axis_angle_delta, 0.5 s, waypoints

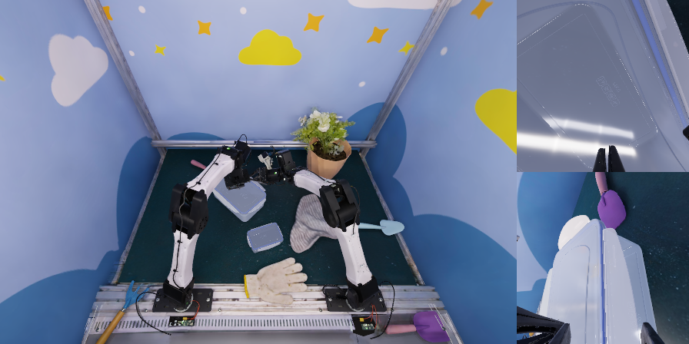R 479 65 94, 13 89 -43, 40 -44 -80, 48. L 423 123 104, 15 -6 -99, 27 -96 10, 0. Camera -124 52 876, 64 -1 -77, 0 -100 1

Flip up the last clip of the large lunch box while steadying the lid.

right position: 0.6 -0.4 0.4; rotation: 0.70 -0.60 0.38 2.3; gripper: 3.6
left position: -1.2 0.7 -2.6; rotation: 0.37 0.93 0.00 5.2
